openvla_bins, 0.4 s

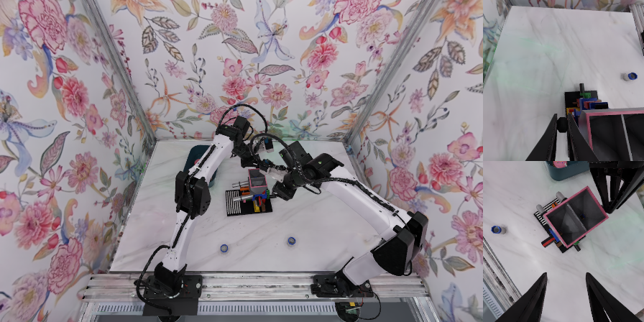R 136 99 771, -32 35 88, 51 -72 47, 55. L 75 13 890, 63 48 61, 5 76 -65, 16. Camera 882, 1 -63 -77

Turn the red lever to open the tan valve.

128 128 128 128 128 128 149 132 130 131 128 128 128 39
